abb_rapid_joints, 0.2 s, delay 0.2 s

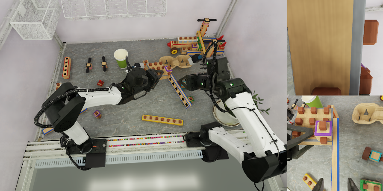R joints 13 48 50 -46 -19 7, 236 -194 224, 58 47 -67, 35 -88 -32, 33. L joints -53 95 51 26 -1 -85, 297 -88 186, 58 -75 -32, 12 -31 94, 43. Camera -163 7 844, 47 -1 -88, -6 -100 -2
T_ROB_R: MoveAbsJ [12.7,48.2,49.6,-46.0,-19.0,6.8], vmax, fine, tool0;
T_ROB_R: g_MoveTo 33.1;
T_ROB_L: MoveAbsJ [-52.7,94.5,50.6,26.3,-0.6,-84.7], vmax, fine, tool0;
T_ROB_L: g_MoveTo 42.8;

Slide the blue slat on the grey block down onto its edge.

T_ROB_R: MoveAbsJ [14.4,49.6,48.3,-43.0,-17.6,8.0], vmax, fine, tool0;
T_ROB_R: g_MoveTo 33.0;
T_ROB_L: MoveAbsJ [-52.7,94.7,50.6,26.3,-0.6,-84.6], vmax, fine, tool0;
T_ROB_L: g_MoveTo 0.0;
